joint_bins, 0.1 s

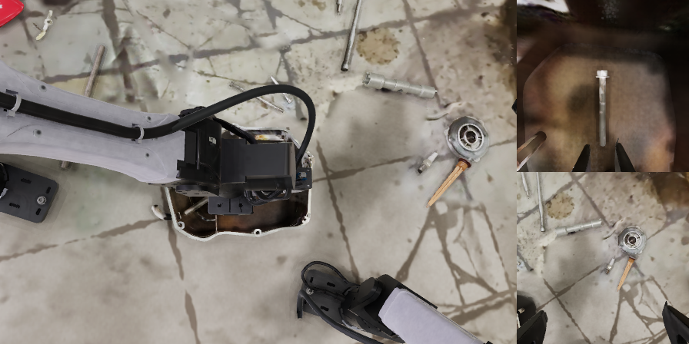R joints -14 78 99 -85 -5 -11, 274 -359 311, 45 -1 -89, -1 -100 0, 92. L joints -72 104 62 -28 0 0, 123 -62 42, 11 -34 -93, -95 -32 0, 17. Camera 2 0 698, 23 -11 -97, 31 -93 18

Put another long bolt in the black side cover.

128 128 128 128 128 128 255 130 126 133 124 129 130 60
